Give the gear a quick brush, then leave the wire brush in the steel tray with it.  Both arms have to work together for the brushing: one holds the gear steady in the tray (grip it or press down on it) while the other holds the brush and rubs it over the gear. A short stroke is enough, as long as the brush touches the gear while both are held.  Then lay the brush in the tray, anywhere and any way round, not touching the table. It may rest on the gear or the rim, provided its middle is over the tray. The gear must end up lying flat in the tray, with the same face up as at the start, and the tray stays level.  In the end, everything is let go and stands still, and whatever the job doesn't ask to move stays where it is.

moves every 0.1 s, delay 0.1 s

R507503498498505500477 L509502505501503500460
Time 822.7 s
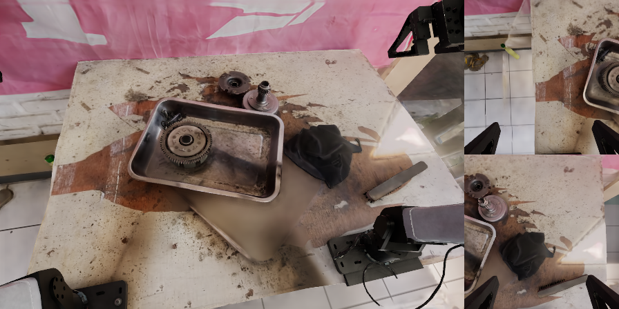C558 R586560342490586549598498522094 L411559309491588546598501518095

R514507496495511500477 L518504511502506500460
R531515491490523501488 L538510521505512500460
R544524486485534501500 L552514529508517500460
R552537481481541502500 L561521530511518500460
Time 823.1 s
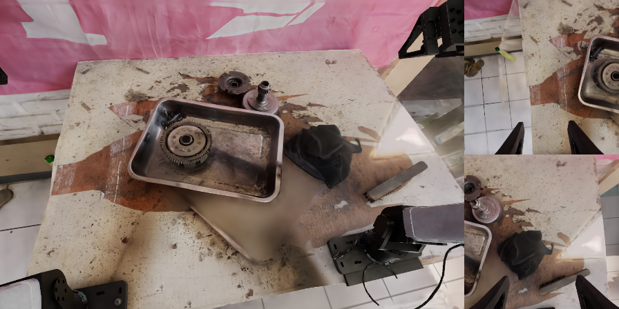C558 R591561341495588547600500510072 L419563313496588547600500507036

R553547476480544504500 L560523530513516500475
R551559471480545506500 L558528527514514499492
R550564469481546507500 L555530527515512498500
R545569470485544508500 L554534524515511497500
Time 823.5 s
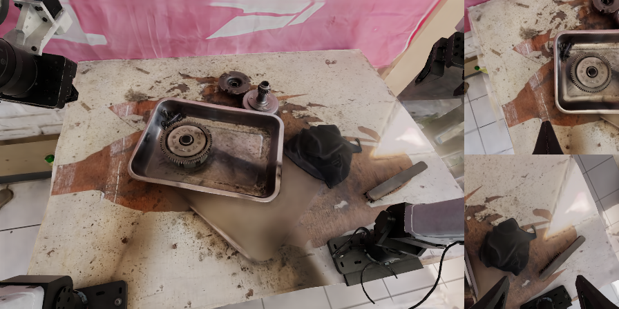C558 R606576335507596526594502465072 L440576320509586550599500484000

R541570474488542508500 L553535523516510497500
R537570475491539508500 L553535521516509496500
R535569477493537508500 L553534520517509495500
R528556484495530506500 L552534518517508494500
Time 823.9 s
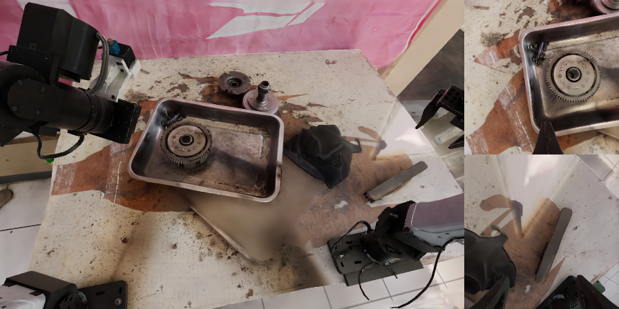C558 R619600325504600506569501428072 L458595323518583553595500468000

R520542490498523505500 L552537517516508494500
R511522499500513502500 L543529516513505494500
R504509501501507501500 L534517517512503494500
R500503501501503501500 L520499518511500494500
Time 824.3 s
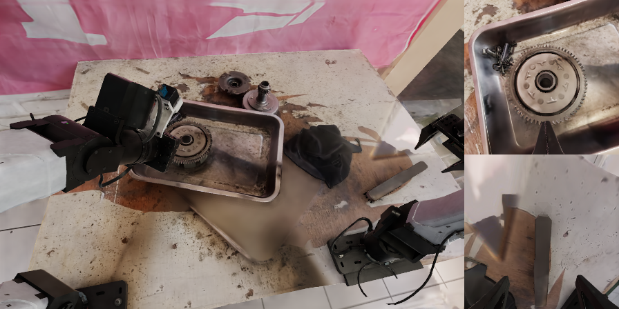C558 R626612322502600501551500414072 L473612323526579556591500458000

R498502498 L511491515509499495500
R496502496499501502500 L505490510507499497500
R496502495498501503500 L503494505504499498500
R496502496498501503500 L502497503
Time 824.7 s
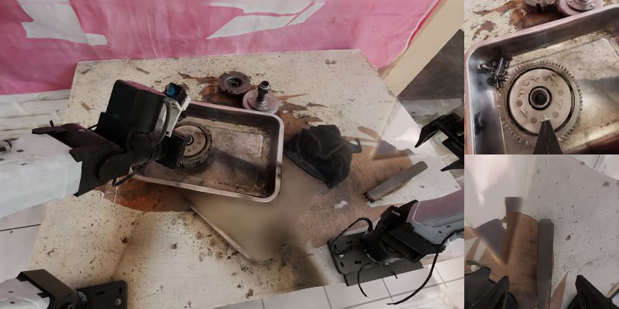C558 R626613323502600503550502413072 L476611327529573562590500457000

R497502496 L501498501
R497501497
R498501498
R498500498
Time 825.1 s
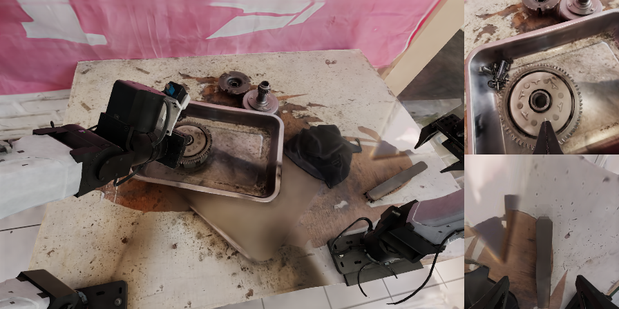C558 R626613322501600502549501413072 L477611327529572563591500458000

R499500499
hold
hold
hold
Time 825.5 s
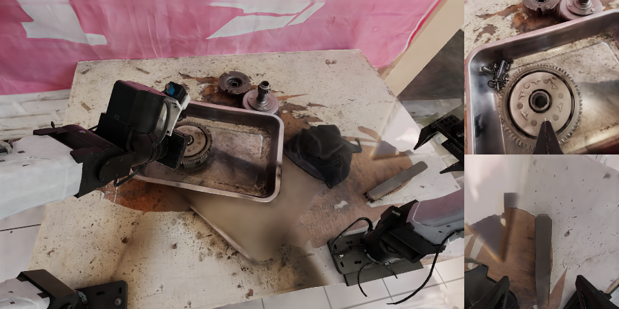C558 R625613322500600501549501413072 L477611327529572563591500458000

R501511500
R502523499
R503540500
R505549502
R507540507503499497500
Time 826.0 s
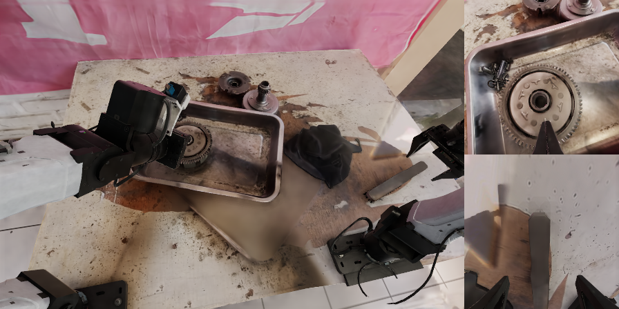C558 R624621320497600498548499412072 L477611327529572563591500458000

R509527510505498496500
R511511513506498495500
R509504510505498496500
R506502507504499497500
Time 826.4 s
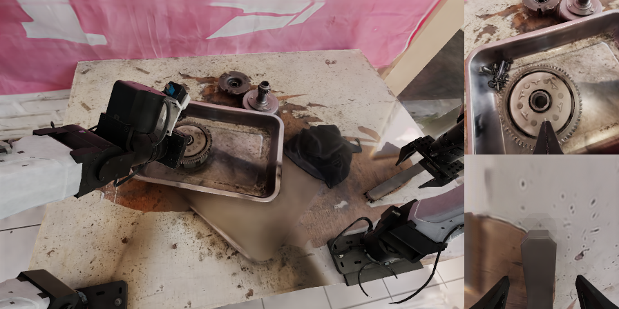C558 R625630320498600499548500412072 L477610327529572563591500458000

R504502504502499498500
R503502502
R502501502
R502501501
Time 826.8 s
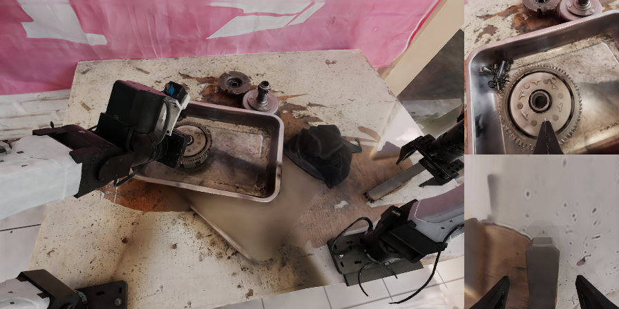C558 R626630321500600501548501412072 L477610327529572563591500458000

hold
hold
hold
hold
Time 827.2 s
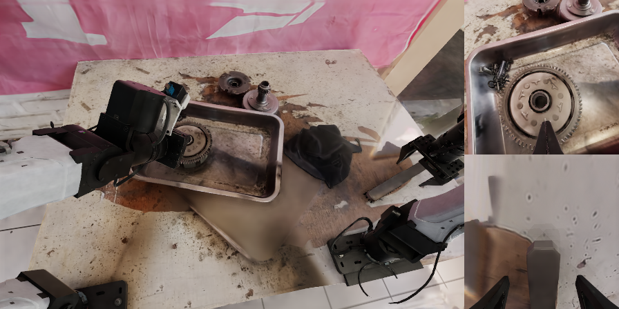C558 R626631322500600502549501413072 L477610327529572563591500458000

hold
R499500500500500500460
R499500500500500500460
R499500500500500500460
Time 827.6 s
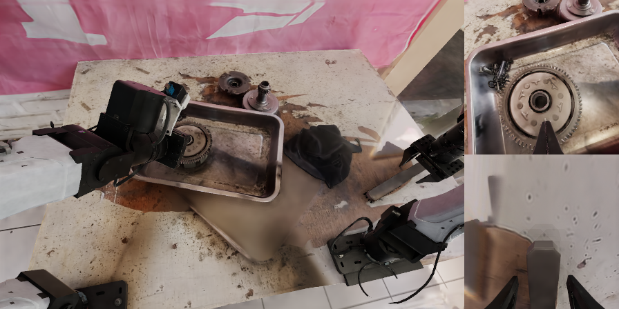C558 R626631322500600501549501413043 L477610327529572563591500458000

R500499501500500500467
R500499501500500500476
R500499501500500500476
R500499501500500500476
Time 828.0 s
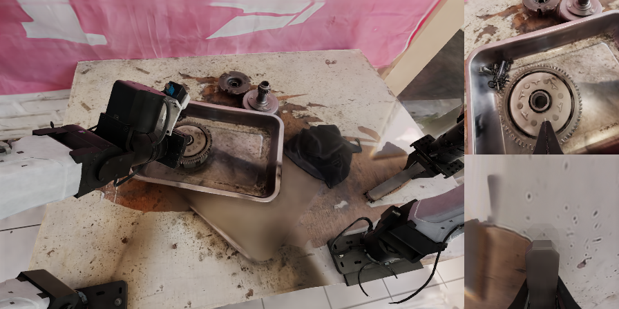C558 R626631322500600501549501413025 L477610327529572563591500458000

R500491501
R500484501
R497462506501499500490
R494443512
R483429525503497499490
R469427532502496500490
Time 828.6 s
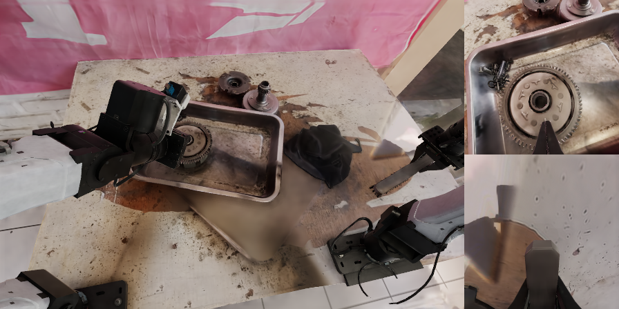C558 R626621325501600503550502414025 L477610327529572563591500458000

R452439536501496502490
R443450536500498503490
R434470536500500503490
R431485537500502503490
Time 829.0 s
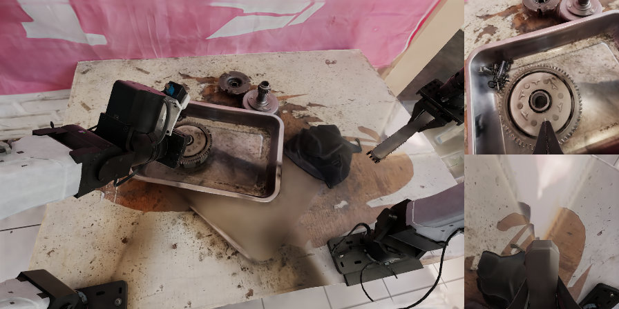C558 R613601340503600509559506420025 L477610327529572563591500458000

R427496535500504502490 L500506500
R427498535502506501490 L500511500
R426496533505508500490 L501520499
R426494531506509500490 L502526501
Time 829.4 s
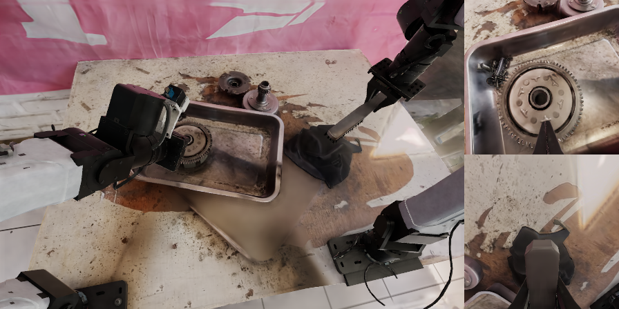C558 R587600351499600508563507423025 L476612326529573562591500458000

R425494527507510499490 L501525500
R424494525508511499490 L500520500
R423496518508512498490 L500511500503499499500
R422496515508513498490 L500509500503499499500
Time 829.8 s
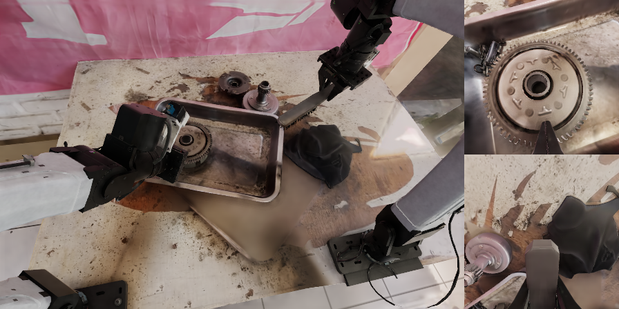C558 R560600358499599512562510422025 L475620324529574561591500458000

R422498510508514498490 L498513497
R423501506508515498490 L495517494
R425505500508516498490 L494522491
R426508496508517498490 L492525488497499501500
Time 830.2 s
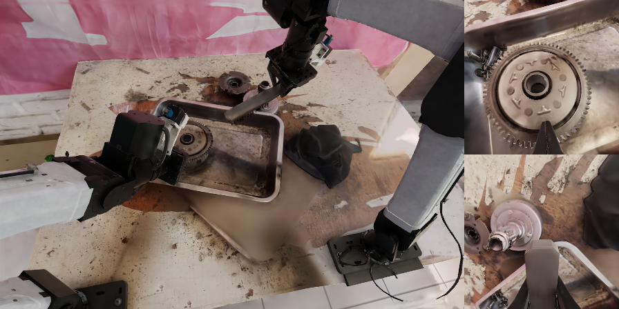C558 R531602359500598517558515420025 L476621324530569566591500458000

R436509494507516498490 L491529485495499502500
R446508494507515497490 L489532483493499504500
R466504497506514497490 L490531483491500505500
R480501499505511497490 L490531484489500505500
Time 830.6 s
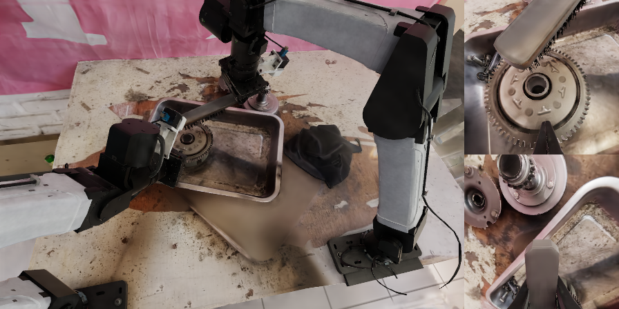C558 R507606356501598521550518415025 L476620324533563570591500458000

R495498501504509497490 L490531484489500506500
R501496503504506497490 L490532483488500506500
R503496503503504497490 L490532483488500506500
R502496503503502497490 L490532483488499507500
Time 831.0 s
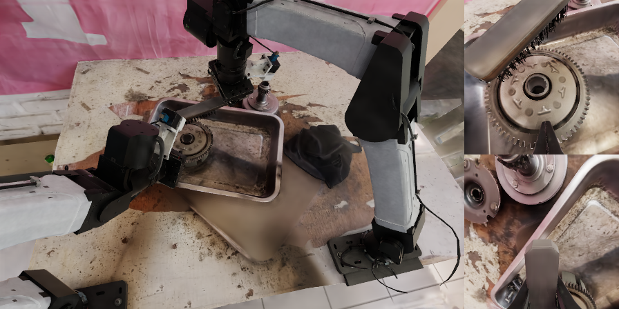C558 R504607355504597522544519412025 L476620324533563571591500458000

R501497503503502498490 L490531484488499506500
R502498503503501498490 L490531484488500506500
R501498502503501498490 L490530484488500506500
R500498502 L490531483488500506500
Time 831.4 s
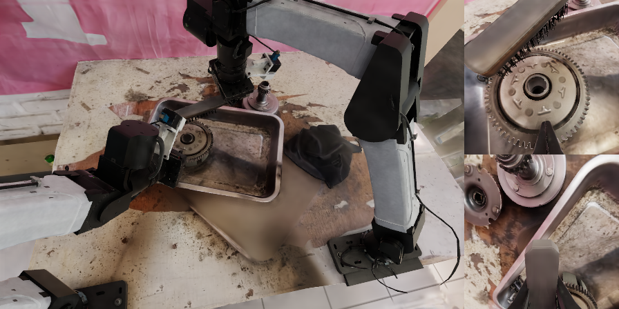C558 R504606356505597524543519412025 L476620324533562571591500458000

L490531483488500507500
L490531483488500507500
L490530483488499507500
L490531483488499506500
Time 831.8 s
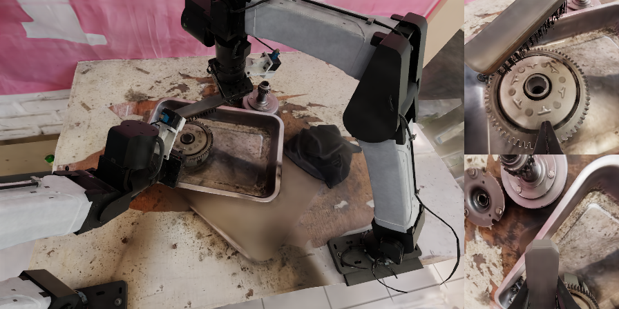C558 R504606356506596526543521412025 L476620324533562571591500458000

L490531483488500506500
R500508500 L490530484488500506500
R500515500 L490530483488500507500
R501526500 L490531483488500507500
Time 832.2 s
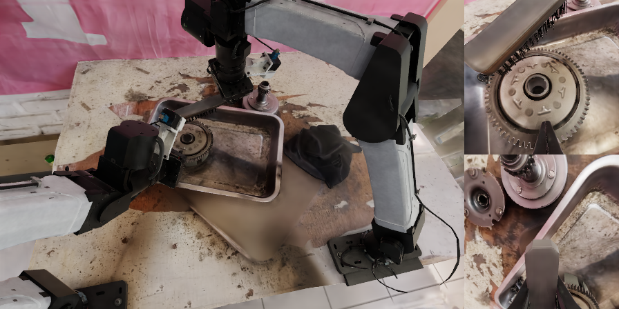C558 R504607356506596525543520412025 L476620324533562571591500458000

R501533500 L490531483488500507500
R504523504 L490531483487500506500
R509512508502500503490 L490531483487500506500
R516504509 L490531483487499507500
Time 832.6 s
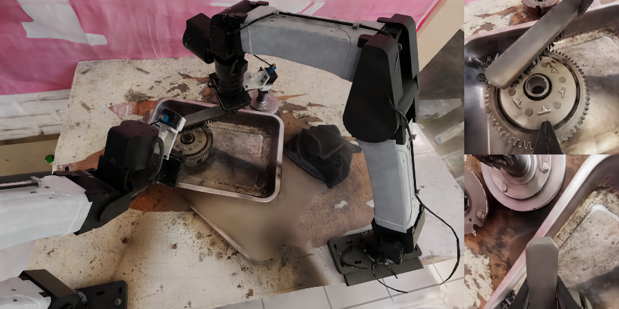C558 R504616356507597524543519412025 L476620324533562571591500458000

R520499509 L490531483488500507500
R524497510 L490531484488499507500
R526495510 L490531483487500507500
R526494509 L490531483487500506500
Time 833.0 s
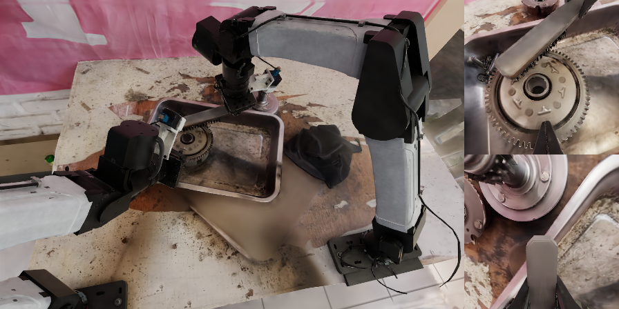C558 R508618358506597525542520411025 L476620324533562571591500458000

R525493509 L490531483488500506500
R521484496500495499490 L492523488487500507500
R517475483498493499490 L495516493488500507500
R513477463493485498490 L499505500488499507500
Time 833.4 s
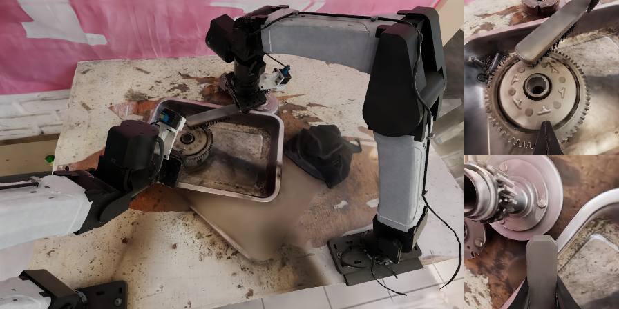C558 R514618359507597523543518411025 L476620324533563570591500458000

R511481449488477497490 L502494506489500506500
R508495442485474496490 L500478492492500504500
R505506442484473496490 L498463478495500502500
R504519460488481499490 L495451461
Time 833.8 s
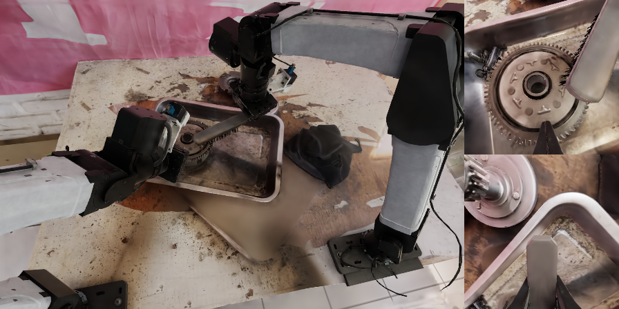C558 R518615347510598516559508419025 L476619323529572563590501457000

R502527477492489501490 L493443454
R499526491496495504490 L491455461
R495524498499497506490 L489469470498496502500
R494521499499498505490 L490486484497495503500
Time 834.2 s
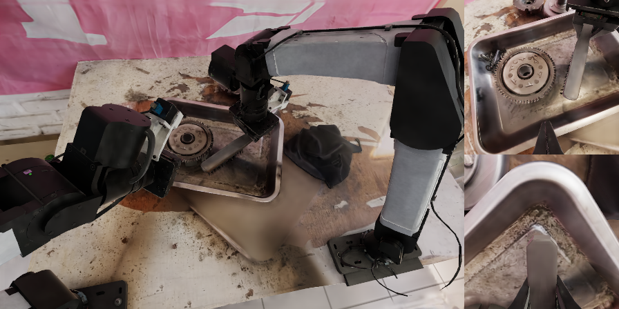C558 R520623339512599509567499426025 L476603309533570563589500455000

R496519498499498504490 L493492494498496502500
R496513498498498504490 L496491502501496500500
R498510497498498503490 L499486506503497498500
R499506496497499502490 L501484508505498497500
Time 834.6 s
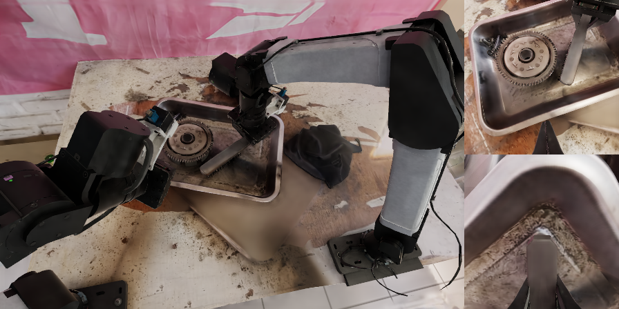C558 R519628339510599511568501427025 L473604305528575560590501456000

R500506495497499502490 L502483508505498497500
R501505494497499501490 L503484507505498497500
R501505494497499501490 L502487506504499498500
R501504495497499501490 L501493504
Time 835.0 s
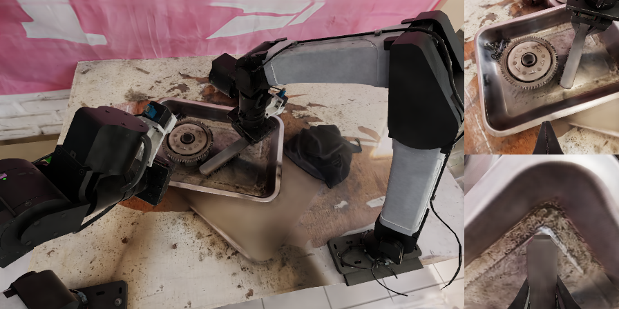C558 R518628339509599511568502427025 L473601306528573562591501458000

R500502497 L501497502
L502498502
L501499502
L501499501
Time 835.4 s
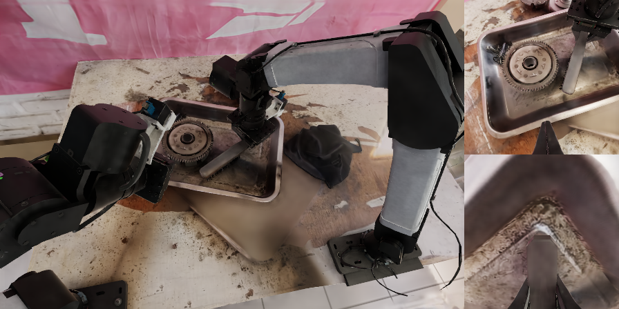C558 R518629338508599509569501428025 L473600306528572563591501458000

hold
hold
hold
R500500500500500500524 L500501500500500500540
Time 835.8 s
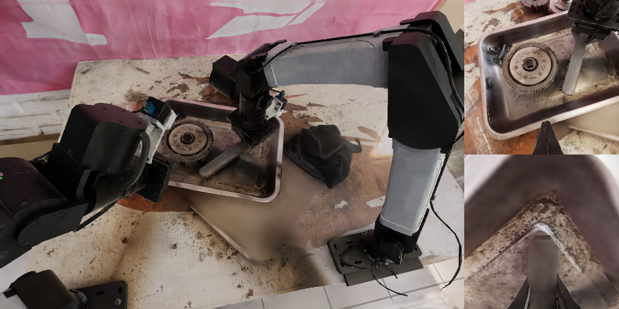C558 R518629338508599508569501428025 L474600307529572563591501458000

R500500500500500500524 L500501500500500500540
R501500500500500500521 L500501500500500500525
hold
hold
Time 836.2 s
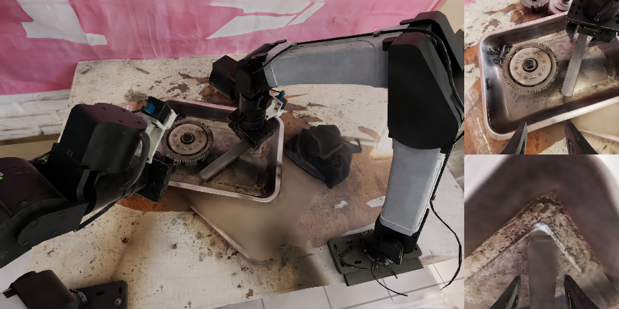C558 R518629338508599508569501428047 L474600307529572564591501458040

hold
R499490501
R499481501
R504459497
R507438494
R518427483
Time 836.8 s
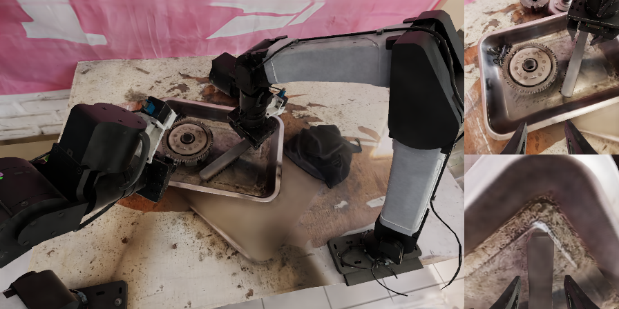C558 R519625338509599507569499428047 L474600307529572564591501458040

R527425474
R529443473
R525461478
R516481486498501497500
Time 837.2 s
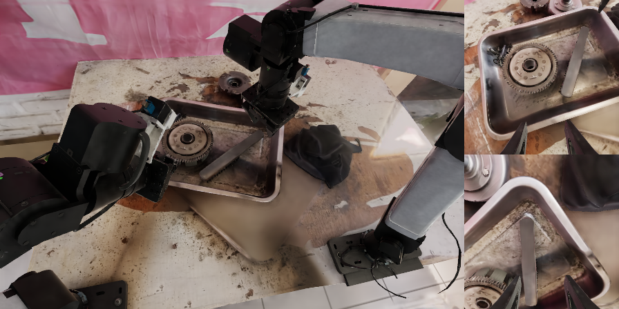C558 R524605333506599510569504428047 L474600307529572564591501458040

R509491491498501498500
R505492495
R503492497
R502492498
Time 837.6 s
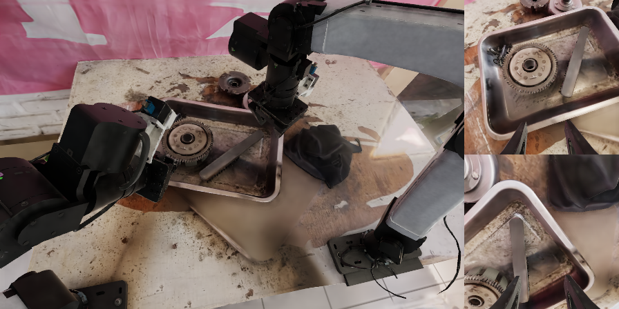C558 R527603330508599508569500428047 L474600307529572564591501458040

R502492498
R501493499
R500493499
R499495500
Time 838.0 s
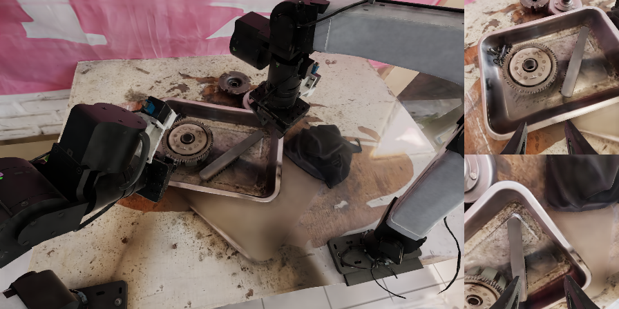C558 R528602330508599508569500428047 L474600307529572564591501458040

R498497501
R498499501
hold
hold
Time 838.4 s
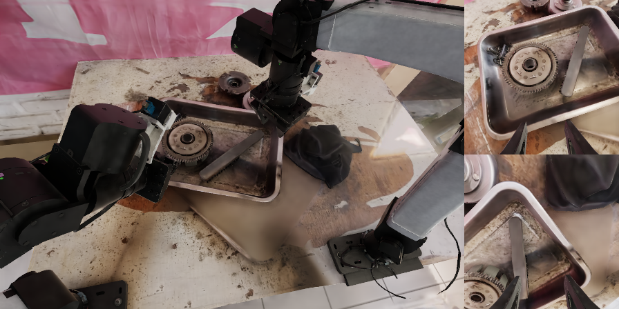C558 R527601330508599508569501427047 L474600307529572563591501458040

hold
hold
hold
hold
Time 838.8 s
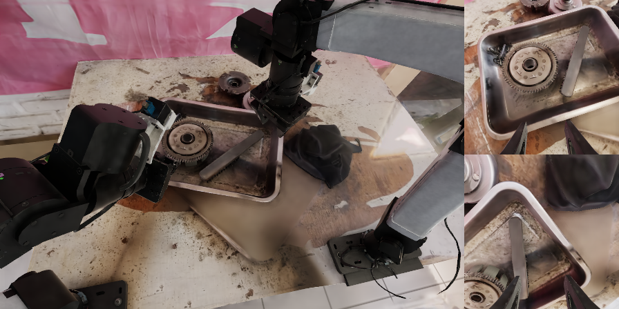C558 R527601330508599508569501427047 L474600307529572563591501458040

hold
hold
hold
hold
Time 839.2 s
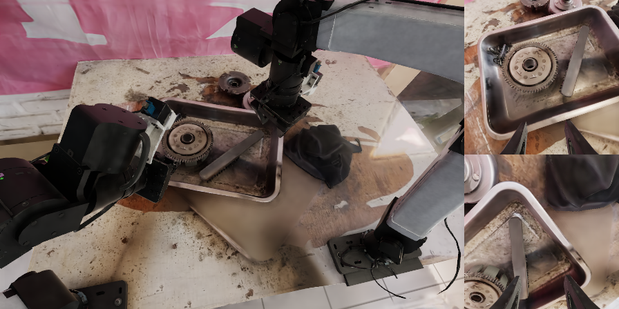C558 R527601330508599508569501427047 L474600307529572563591501458040

hold
hold
hold
hold
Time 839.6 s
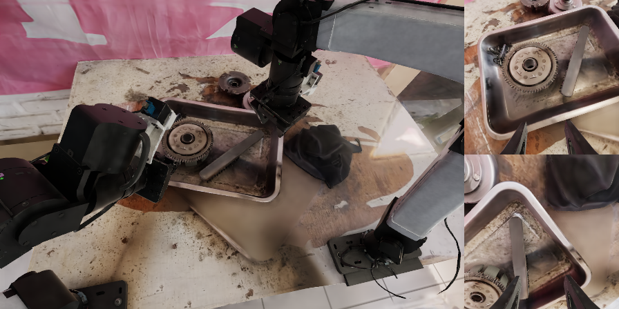C558 R527601330508599508569501427047 L474600307529572563591501458040

done
